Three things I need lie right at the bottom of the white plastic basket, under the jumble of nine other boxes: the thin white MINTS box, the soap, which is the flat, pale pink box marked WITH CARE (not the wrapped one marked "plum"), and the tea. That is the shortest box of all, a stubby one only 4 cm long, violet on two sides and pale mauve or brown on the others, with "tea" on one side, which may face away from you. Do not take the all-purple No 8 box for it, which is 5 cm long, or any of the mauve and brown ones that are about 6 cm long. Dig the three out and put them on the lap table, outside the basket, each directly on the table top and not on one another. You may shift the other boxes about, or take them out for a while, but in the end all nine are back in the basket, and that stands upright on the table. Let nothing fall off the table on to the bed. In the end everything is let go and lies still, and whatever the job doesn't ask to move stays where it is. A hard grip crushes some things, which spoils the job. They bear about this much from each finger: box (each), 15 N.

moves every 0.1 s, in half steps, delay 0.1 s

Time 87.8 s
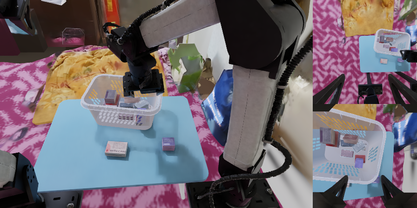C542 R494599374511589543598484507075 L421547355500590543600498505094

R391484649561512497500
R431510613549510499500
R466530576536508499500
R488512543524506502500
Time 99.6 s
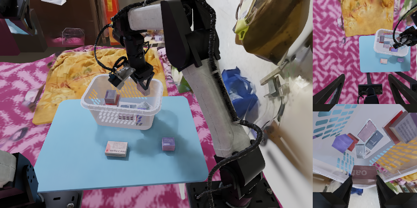C542 R487606400510599510434499576052 L421547355500590543600498505094

R500504500
hold
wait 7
R489504493498522501500
R481504490497542503500
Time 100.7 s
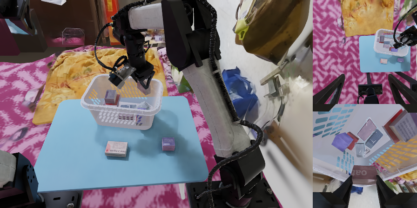C542 R488605401510599511435498576052 L421547355500590543600498505094

R466510478494576507500
R460530461487602505500
R449546444481622507500
R443548432480634509500
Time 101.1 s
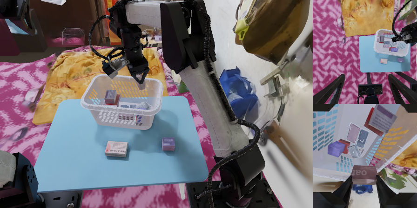C542 R484601403508599514464490593052 L421547355500590543600498505094

R442540430481642511500
R442534436485646512500
R440534441488648513500
R439536444490650512500
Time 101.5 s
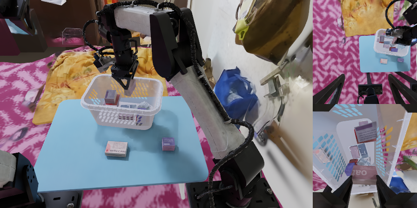C542 R478603396507600507528492596052 L421547355500590543600498505094

R437538444492650512500
R434540450495650510500
R427550459499650509500
R421552470503648509500
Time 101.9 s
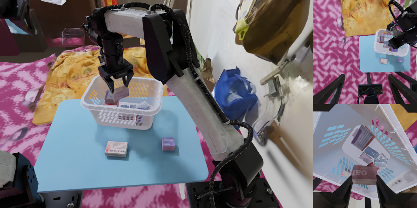C542 R471605387505600503583494555052 L421547355500590543600498505094

R431580481505624507500
R445608488502602506500
R466614493501568504500
R485612495498544501500
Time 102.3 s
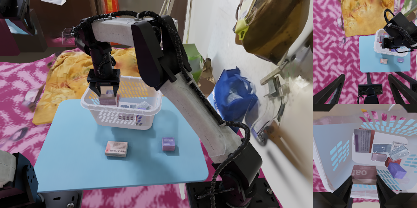C542 R461612382504600504600496503052 L421547355500590543600498505094

R493598494498524501500
R492588496500514500500
R497580492498508501500
R499572492
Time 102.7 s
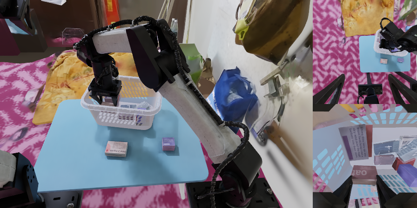C542 R460621381503600504599497490052 L421547355500590543600498505094

R500562489
R498548490
R497540492
R500540489
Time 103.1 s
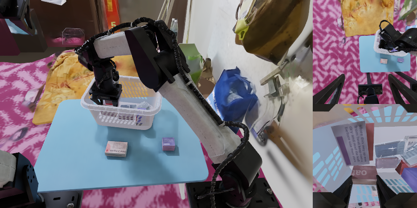C542 R460625381503600505599498489052 L421547355500590543600498505094

R502540489496504495500
R503540486496504495500
R503538486496502495500
R502528489
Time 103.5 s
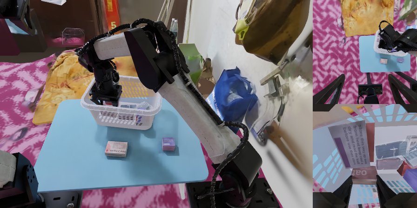C542 R460627381503600504599498488052 L421547355500590543600498505094

R498514494
R497502499
R498496501
R499496503
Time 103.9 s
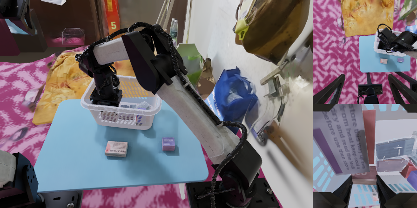C542 R460630380504600503599496488052 L421547355500590543600498505094

R501496502
R500496500
R500496500
R500496500
R500496500
R500496500
R500496500
R500496500500500500518
R500496500500500500518
R499478503500500500511
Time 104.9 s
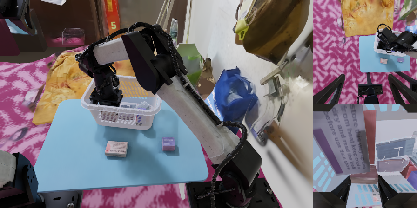C542 R460630380504600503599496488064 L421547355500590543600498505094

R497460503
R504436505498484501500
R513414506499470503500
R534416507496438501500
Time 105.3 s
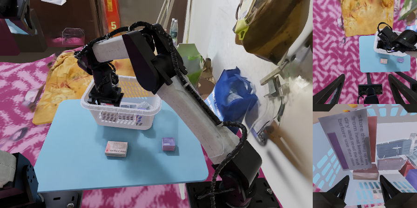C542 R460627380504600503599496490070 L421547355500590543600498505094

R548410510495412504500
R560408518494390507500
R569414519492376507500
R569426515489364506500
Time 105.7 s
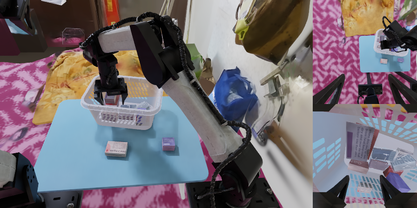C542 R467620384503600503596496528070 L421547355500590543600498505094

R569432507489358504500
R565432504487354505495
R563428504487352505495
R560420508487352505489
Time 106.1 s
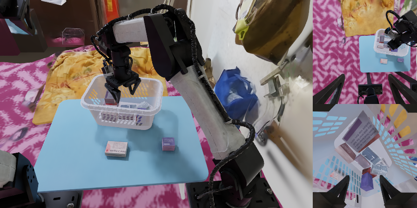C542 R477615390504600499560499580067 L421547355500590543600498505094

R558414513489354506492
R562418511489354504489
R571428508489354498493
R573438512490356495500
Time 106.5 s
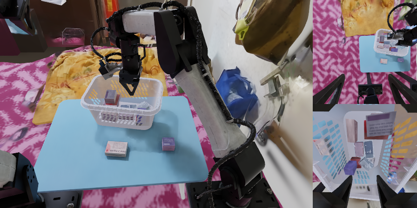C542 R483608396503600496498504600054 L421547355500590543600498505094

R571448514491358493500
R555480505494390496500
R541510496495422498500
R525508493498452501500
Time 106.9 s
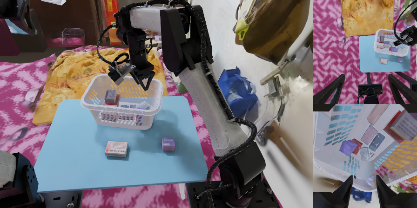C542 R490607398510599494443510581052 L421547355500590543600498505094

R507490508504472505500
R499470520509484507500
R499464515507490508500
R502464512507494506500
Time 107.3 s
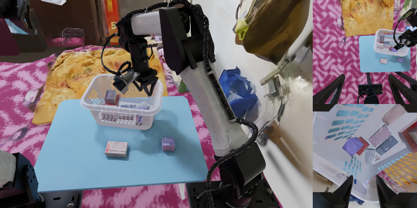C542 R491612396512599493432513572052 L421547355500590543600498505094

R502464510507494506500
R502466510507496506500
R503474508504498505500
R501486504
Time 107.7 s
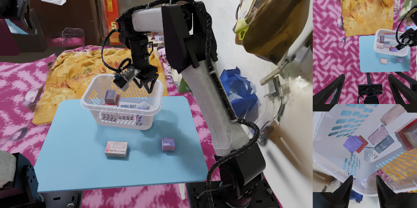C542 R491608397510599496430510571052 L421547355500590543600498505094

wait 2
R499504498
R499504498
R499504498
R499504496
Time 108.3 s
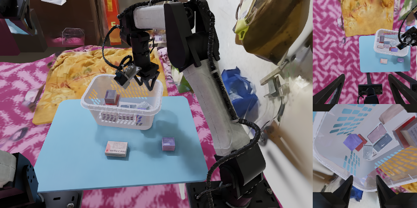C542 R491607398509600497430508571052 L421547355500590543600498505094

R500506496
R502508493
R502508493
R502508493
R490532491497502497500
R479558489496504495500
R481582488496504495500
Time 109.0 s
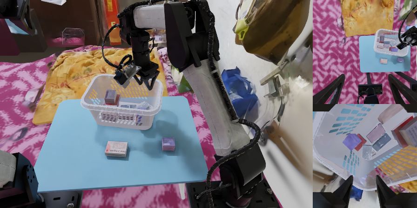C542 R491606398508600497430508571052 L421547355500590543600498505094

R483602487496504495500
R490606489
R494596496
R494584502
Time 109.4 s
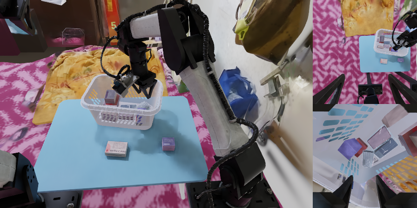C542 R490616396511599494430511570052 L421547355500590543600498505094

R495576504
R497572503
R498570501
R501566497
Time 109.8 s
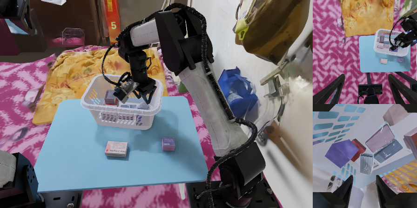C542 R489623396510599496430510571052 L421547355500590543600498505094

R501562497
R502558495
R504554494
R506548493501504497495
